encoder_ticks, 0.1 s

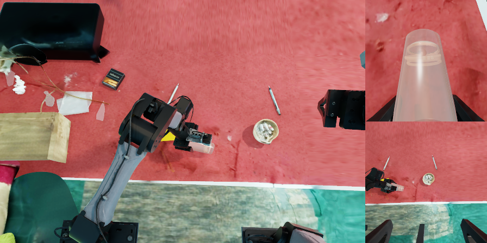R joints -14 76 99 -83 -6 -11, 276 -297 618, 50 -1 -86, -2 -100 -1, 92. L joints -27 164 94 -14 29 77, 348 -11 56, -15 -46 -88, -96 27 2, 64. Camera 50 21 1105, 35 1 -94, 4 -100 0
1885,2909,3175,1102,1978,1924,92,1745,3917,3116,1893,2377,2924,64

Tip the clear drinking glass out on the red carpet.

1885,2909,3175,1102,1978,1924,92,1802,3982,3145,1925,2532,2975,40
